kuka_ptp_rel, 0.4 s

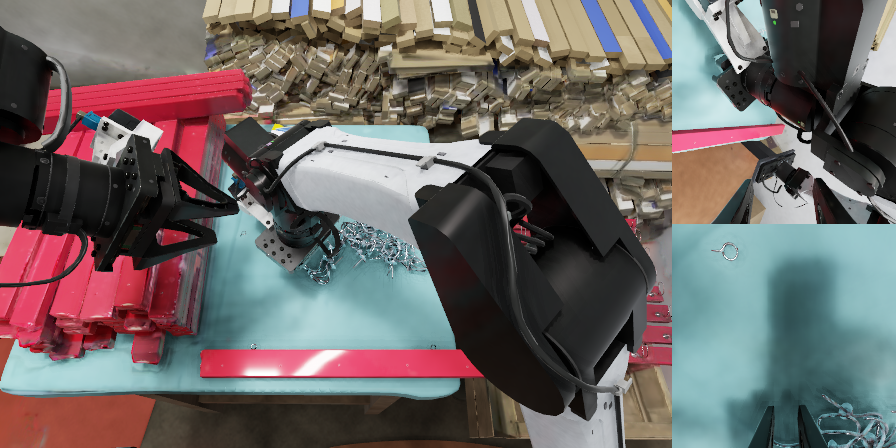R joints 44 125 89 -50 1 -8, 311 64 17, 8 5 -100, 78 -62 3, 19. L joints 4 73 67 -72 46 -27, 242 123 236, 20 -71 -68, 33 -60 72, 43. Camera 56 5 569, 48 1 -88, 1 -100 0

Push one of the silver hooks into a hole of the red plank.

R: PTP_REL {A1 -0.08, A2 -0.48, A3 -0.61, A4 0.27, A5 -0.10, A6 -1.22}
R: GRIP(19.9)
L: GRIP(42.0)
